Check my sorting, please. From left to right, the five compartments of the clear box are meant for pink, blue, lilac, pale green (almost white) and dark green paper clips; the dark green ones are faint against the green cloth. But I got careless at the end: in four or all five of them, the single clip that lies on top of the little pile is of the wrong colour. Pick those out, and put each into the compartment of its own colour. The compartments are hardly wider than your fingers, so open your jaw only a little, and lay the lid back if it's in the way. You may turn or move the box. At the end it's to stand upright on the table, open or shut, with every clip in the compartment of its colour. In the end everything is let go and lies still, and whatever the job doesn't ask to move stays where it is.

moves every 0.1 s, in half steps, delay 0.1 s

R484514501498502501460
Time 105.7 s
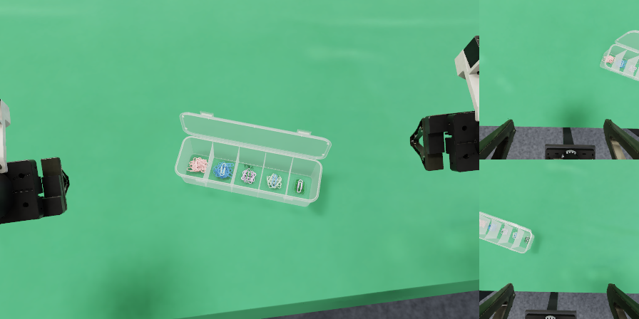C566 R567623313493588546599501512093 L429625296494590544599500514093

R467528502496506499460
R447546504494510500460
R439548504496516501460
R441548506498522501470
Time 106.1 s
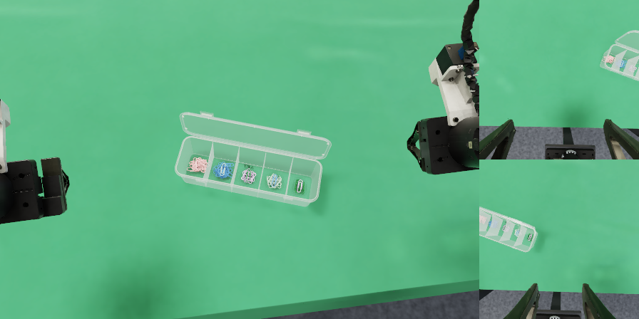C566 R560630313493590542599502513035 L429625296494590544599500514093

R444546509500524500489
R445546511500526500500
R445546513500526500500
R443550513500528500500
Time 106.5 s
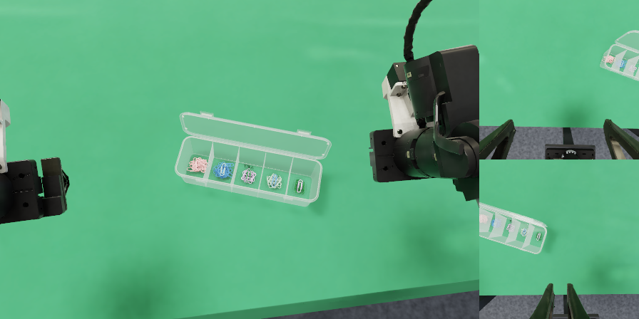C566 R548638313495592539600502508015 L429625296494590544599500514093

R444556515498528499500
R443558513496526499500
R442556516496526499500
R441556514498526499500
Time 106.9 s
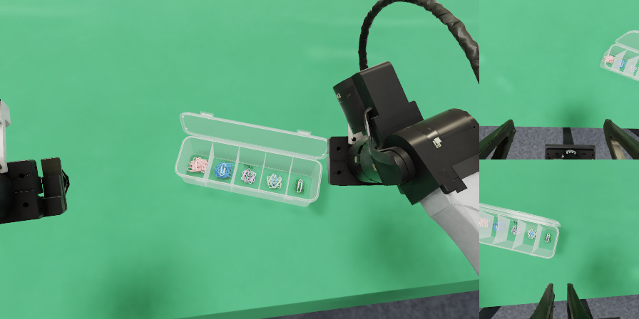C566 R539646313499593537600501501015 L429625296494590544599500514093

R441556512498526499500
R442558509496524499500
R444556509496524499500
R450552509498522499500
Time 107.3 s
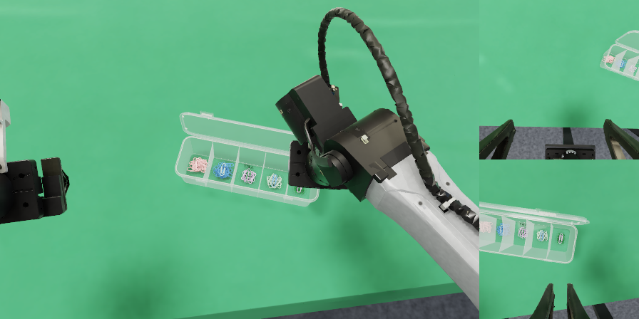C566 R528656315502594533600501493015 L429625296494590544599500514093

R462540507499518498500
R471532507499516498500
R476526505499514498500
R478524505499512496500
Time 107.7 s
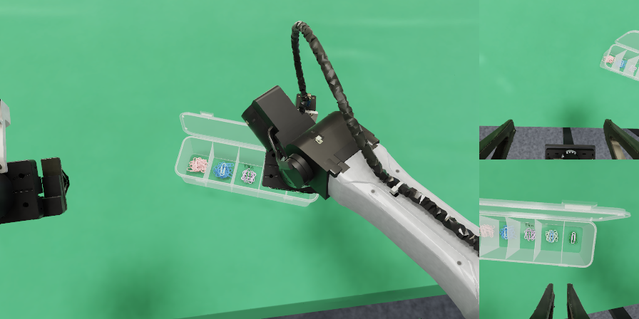C566 R519664316503595530599501485015 L429625296494590544599500514093

R480520504499510496500
R485512505501510496500
R487506506501508498500
R487502506503506497500
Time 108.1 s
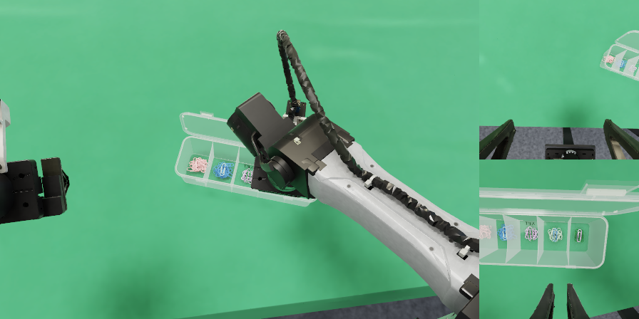C566 R516668315505596528598500482015 L429625296494590544599500514093

R487504506503506497500
R487506506501506498500
R489504505501506496500
R495500506
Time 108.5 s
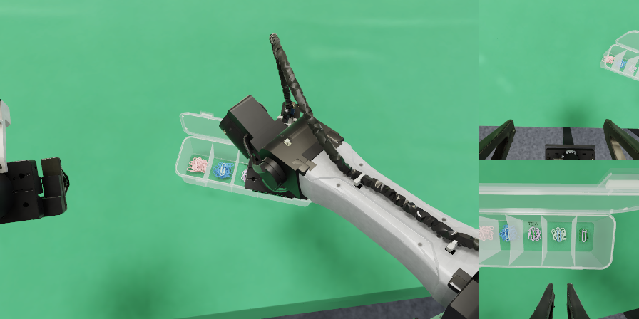C566 R514670316505596528598500480015 L429625296494590544599500514093

R497496503
R501494502
R502494501
R502494501
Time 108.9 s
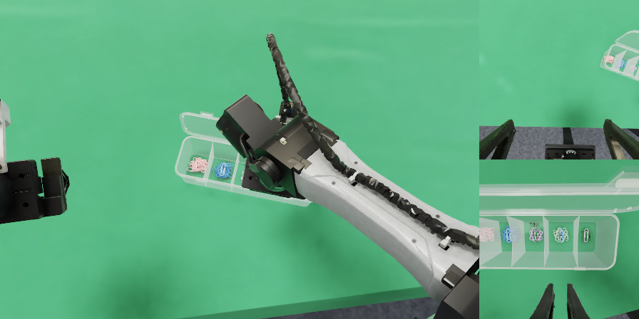C566 R513670316505596528598501479015 L429625296494590544599500514093

R502496501
R502498501
R506500498
R507502496
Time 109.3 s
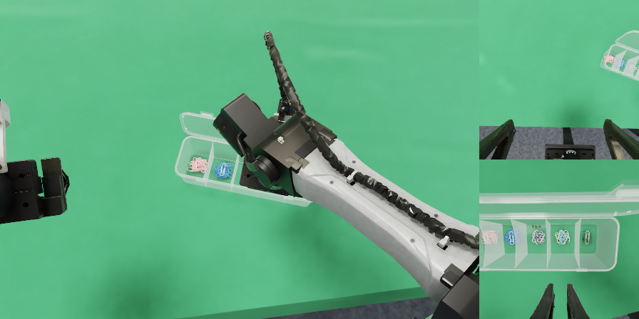C566 R512669317506595529598500478015 L429625296494590544599500514093

R505500496
hold
hold
hold
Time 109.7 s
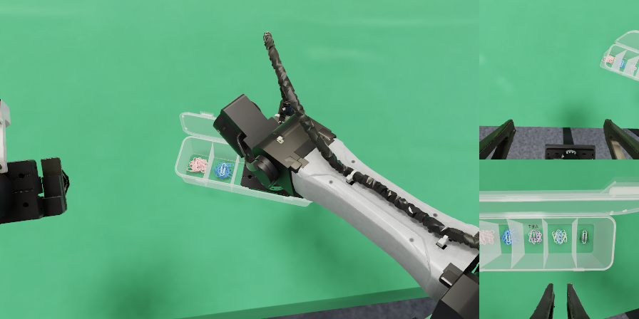C566 R513669317508595529598499478015 L429625296494590544599500514093

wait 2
R501498531
R504496560501496502500
R502498556
R512502559
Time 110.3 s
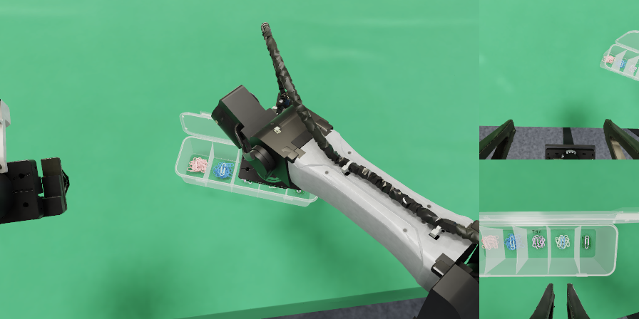C566 R513669321508595529597499478015 L429625296494590544599500514093

R511502562
R511504576499494502500
R514508581497496503500
R517520574496494501500
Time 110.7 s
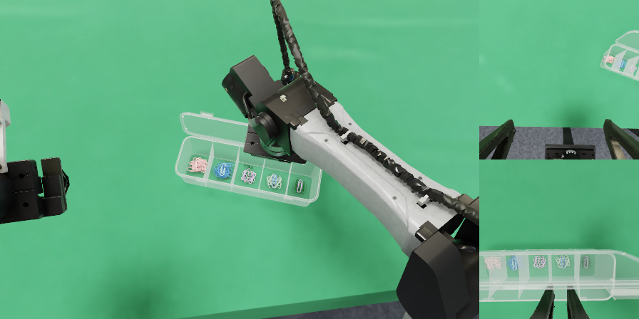C566 R515669333508595530597499477015 L429625295494590544599500514093

R512530567497494503500
R509540556497492503500
R505548551497494503500
R500542542499494504500
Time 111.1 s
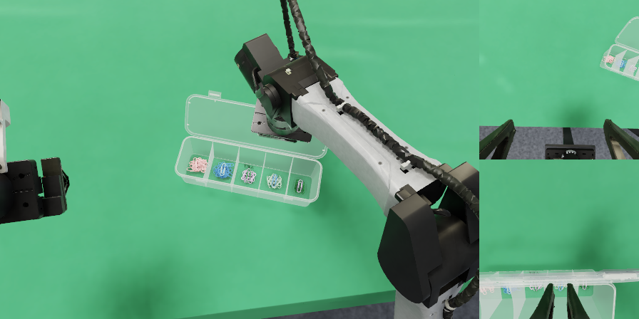C566 R518674342510596528597496477015 L429625295494590544599500514093

R495536533502494506500
R497520509502494508500 L513516509498504501460
R501510489500496508500 L525530520494506500460
R510508464494496508500 L539548532492510500460
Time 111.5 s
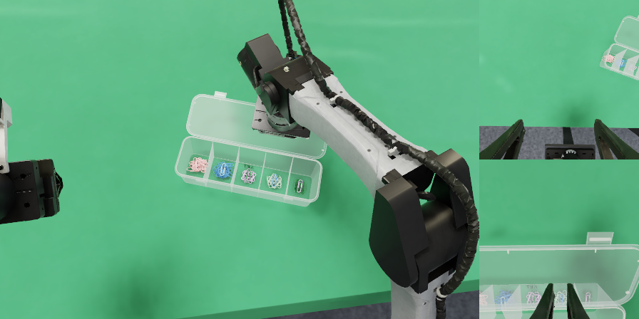C566 R519679346510596527598496478015 L430627296495590542599500513064

R513494448494498508500 L543554543492510502461
R512478444497498511500 L542558550492508502471
R511472440498498513500 L541558552495506504490
R513478433497500511500 L542556554497506503500
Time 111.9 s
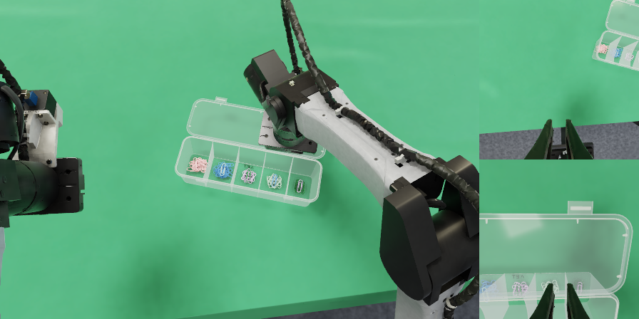C566 R522681338510597522598494479015 L439636300499593535600499504015

R514486429495500510500 L541556552497506503500
R511490428493500511500 L542556554497506503500
R508490431493500511500 L544560554495506504500
R508492431493500511500 L546560553494506502500
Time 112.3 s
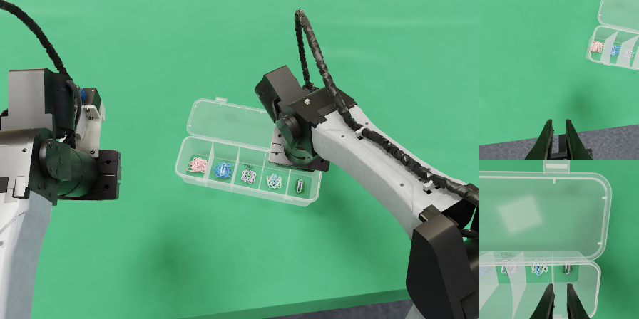C566 R525679329509598520598495479015 L446645306501595531600500498015

R505494442493500511500 L546560553494508502500
R504494451494500508500 L545560551494508502500
R502496460494500508500 L547562550494508502500
R502500472495500506500 L548562548494508502500
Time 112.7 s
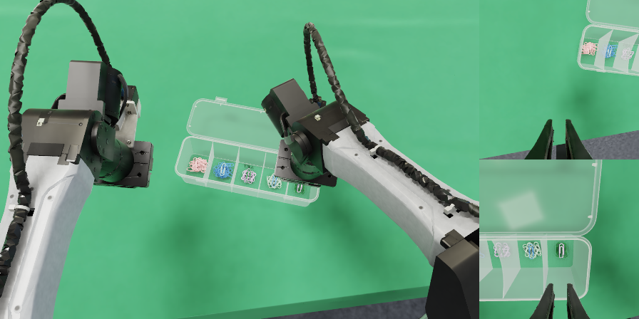C566 R527678321507598517598497479015 L455656314503597524600499490015

R501502483495500506500 L548560546494508502500
R501504491498500507500 L543554545494508502500
R500504492498500507500 L533538538497506503500
R500506494497498505500 L528524537501504502500
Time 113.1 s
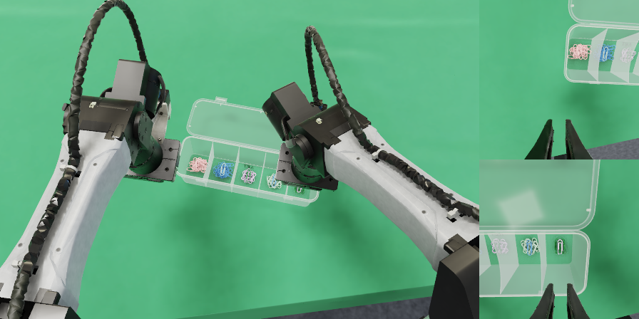C566 R527678319507598517598497479015 L463667318504599517599499484015

R498504494498498507500 L525514534504504501500
R499506496498498507500 L523510533504502501500
R499506496498498507500 L520512530502502501500
R499506496 L516510526
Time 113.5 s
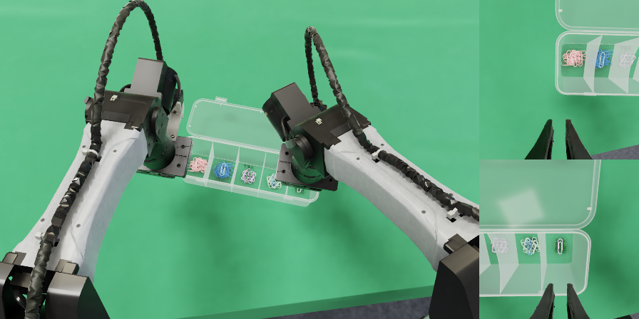C566 R527678319506598516598497479015 L466671322504599515598499481015

R501506496 L515506523502502501500
R501506496 L515506521
R501504496 L515506521502502501500
L515508521
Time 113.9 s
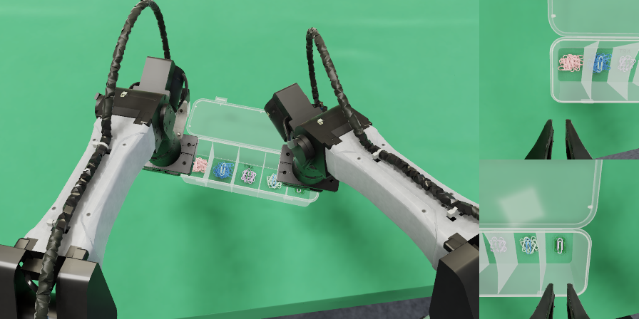C566 R527679319505599515598498479015 L468673323504599514598499480015

L512506519501502502500
R498496501 L510500518
R501494502 L507496515
R501496502 L505496509
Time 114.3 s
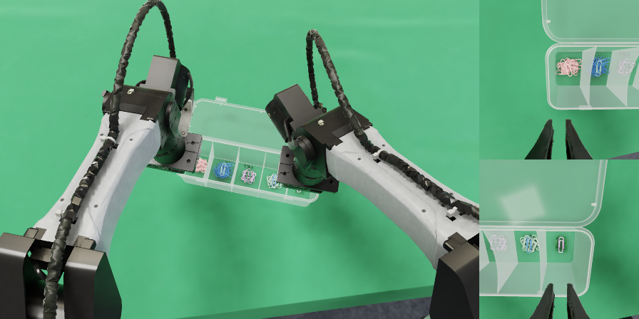C566 R527680318504599514598499480015 L469675325504599514598499479015

L504498507
L504498507
L504498505
hold
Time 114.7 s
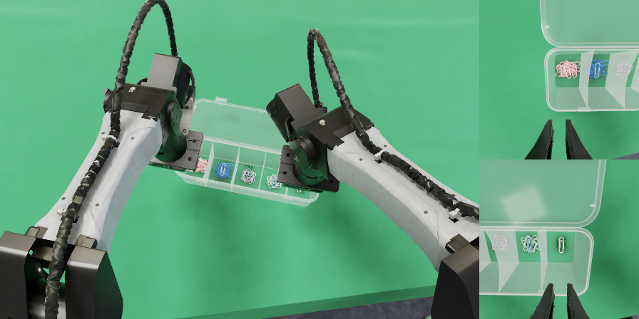C566 R527679319503599515598500480015 L470674326504599515598499479015

hold
hold
hold
hold
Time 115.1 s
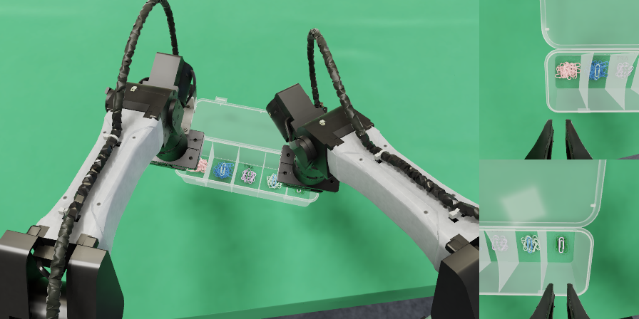C566 R527679319503599515598500480015 L470674326504599515598500479015

hold
R510528505498502499500
R516552510495504497500
R517556509493504496500
R508562512493500498500
R500560513
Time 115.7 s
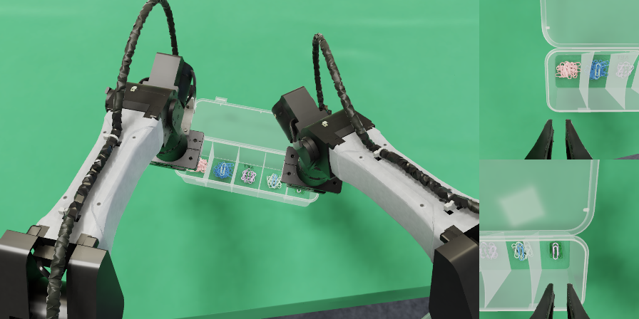C566 R529683319504599514597499478015 L470674326503599515598500479015

R497558511
R497550509498496501500
R496538507
R495534506501498502500
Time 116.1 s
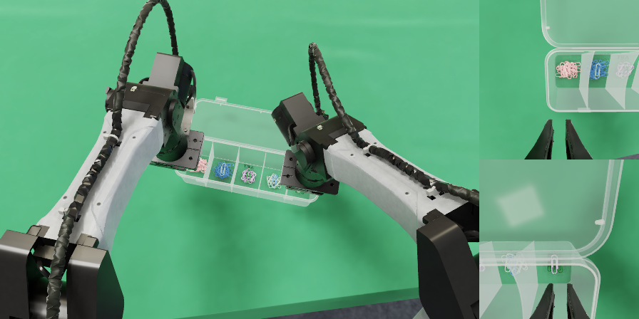C566 R529690321505599514598498478015 L470674326503599515598500479015

R494534506
R495536504
R495536504498498501500
R492536502
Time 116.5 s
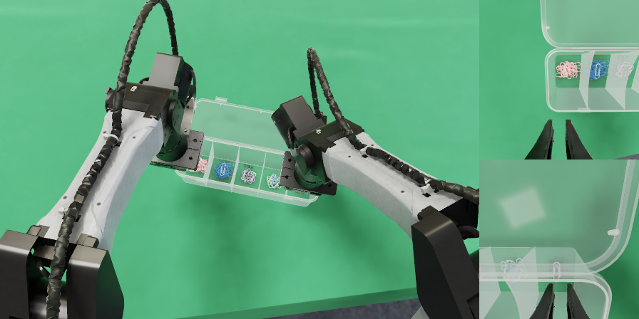C566 R529692322504599515598500479015 L470674326503599515598500479015

R492534502499498502500
R494530502
R496524499
R497520497
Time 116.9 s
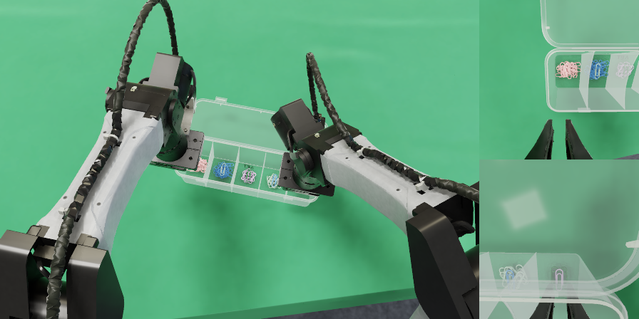C566 R528695323503598517598501479015 L470674326503599515598500479015

R497520497
R498520494
R498520494493498498500
R500518494
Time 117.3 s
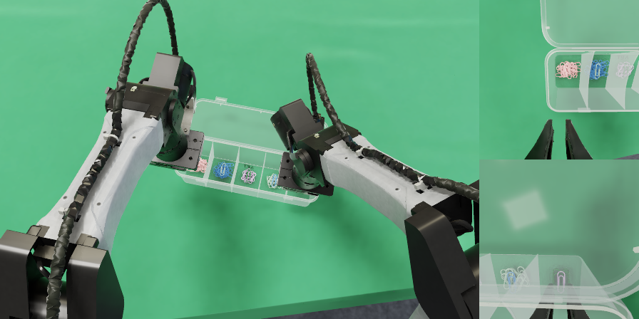C566 R528696323502598517598502479015 L470674326503599515598500479015

R499510496
hold
hold
hold
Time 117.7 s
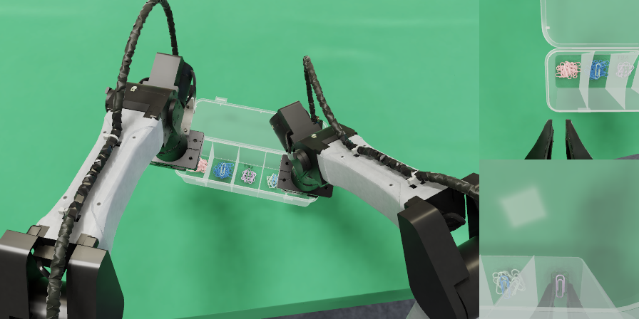C566 R528698322503599515598501480015 L470674326503599515598500479015

R500500500500500500485
R501500502502500499485
R499500502502500499494
R500500500500500500494
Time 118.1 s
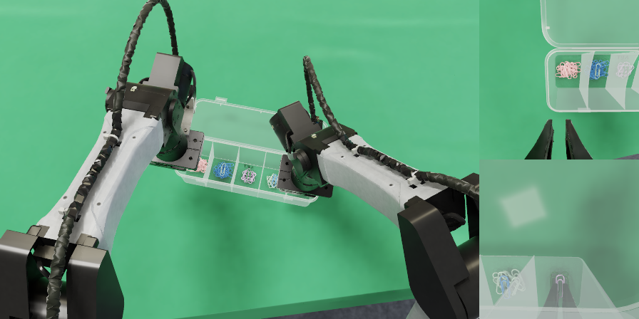C566 R528698322503599515598501480007 L470674326503599515598500479015

R501494502502502499494
R501490502
R499478504
R498464507504502501494
R499448509
R499436509505500503494
R500424506505500503494
R499418502505500503494
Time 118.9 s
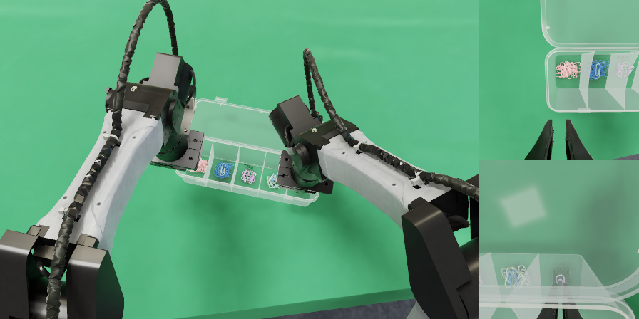C566 R528694323503599515598501480007 L470674326503599515598500479015

R501420496502500499494
R504426486499500496494
R508444485
R509462487
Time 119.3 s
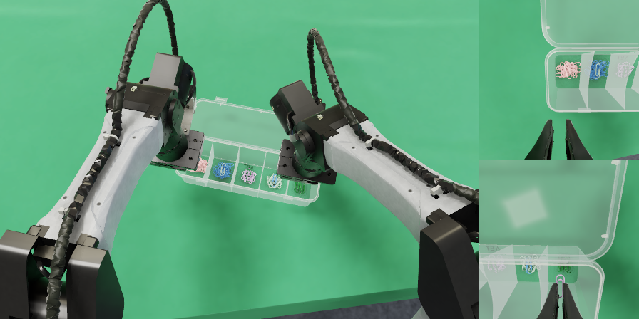C566 R527685324502599516598501480007 L470674326503599515598500479015

R507472489
R505474494
R502474499
R501474502
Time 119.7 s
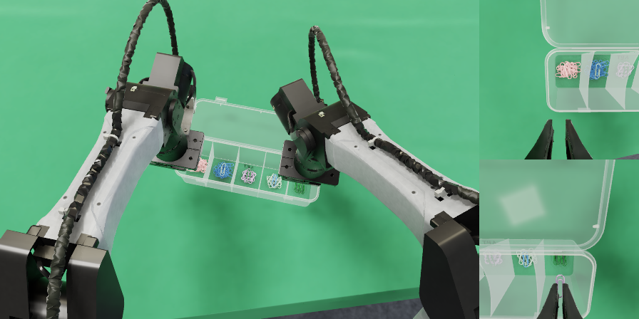C566 R528684323504599513598499480007 L470674326503599515598500479015

R501476504
R499482504
R501492502
hold
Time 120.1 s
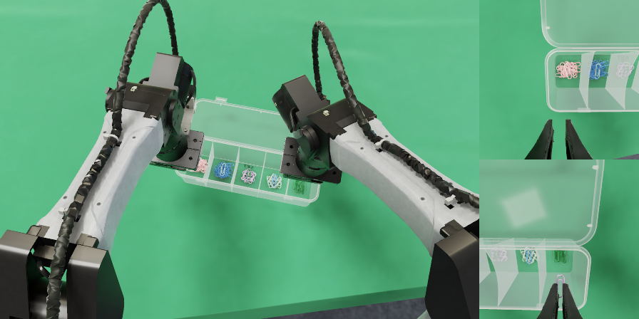C566 R528680323503599516598500480007 L470674326503599515598500479015

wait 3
R519500492
R539498484
R567496473
R584496468
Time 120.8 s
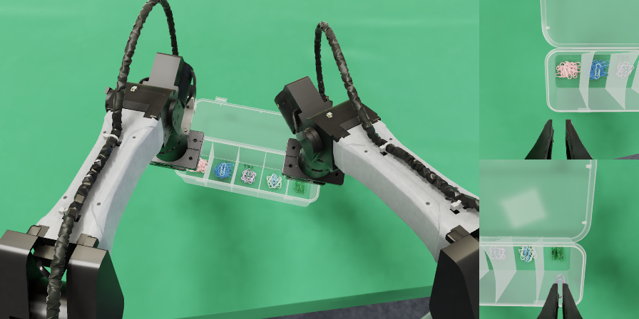C566 R531679321504599516598500479007 L470674326503599515598500479015

R577498472
R573502471498494501494 L514498498
R574504467496492501494 L529496498
R569508466494492502494 L532494496
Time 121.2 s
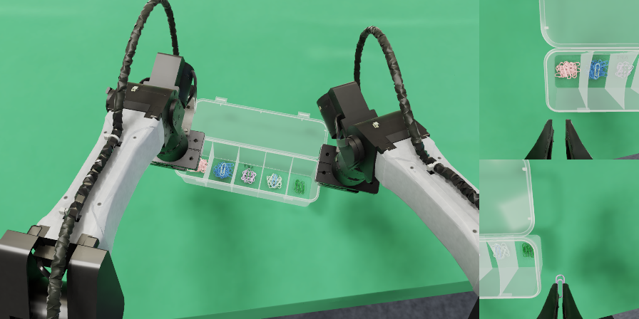C566 R544677317505598517597499476007 L471674326504599515598500478015

R568504469496492501494 L551500495
R567504465495490504494 L565510493498494501500
R564506464495490504494 L570514491498494501500
R556508466493490504494 L569516492498492501500
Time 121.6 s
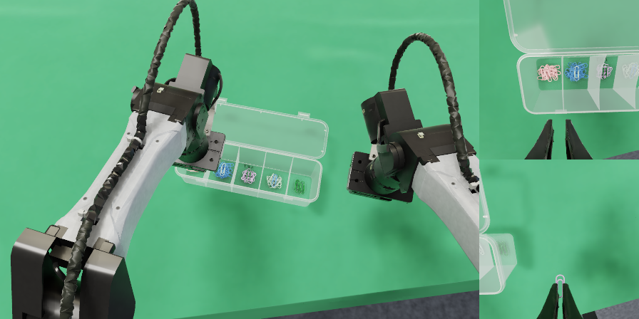C566 R557675314506598518597499476007 L480674325505599515597499476015

R539508471493490504494 L557512495501490502500
R530512474493490504494 L546508500501490502500
R523512474493490504494 L538506501501492502500
R518512476495492504494 L528506502501492502500
